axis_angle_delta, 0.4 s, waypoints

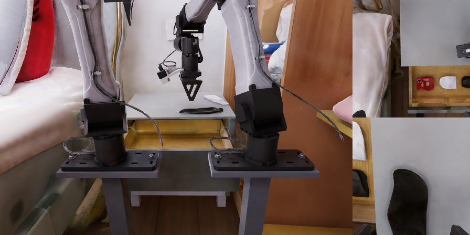R 361 -21 393, 2 1 -100, 99 10 2, 77. L 270 201 638, 47 -1 -88, -3 -100 0, 92. Camera -409 -1 594, 93 4 -35, 3 -100 -3

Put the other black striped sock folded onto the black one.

right position: -0.4 -0.6 0.2; rotation: -0.36 0.72 0.59 1.9; gripper: 7.8
left position: 0.0 0.0 0.0; gripper: 9.2
